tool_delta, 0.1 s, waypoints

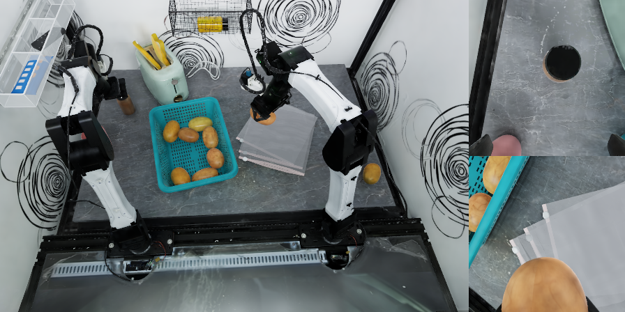R 95 696 554, -24 97 8, 67 11 73, 55. L -431 733 655, -11 91 41, 97 0 26, 91. Camera 901, 1 87 49, 100 -1 0

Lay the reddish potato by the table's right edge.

R476546485493503508463 L499500500500501500500
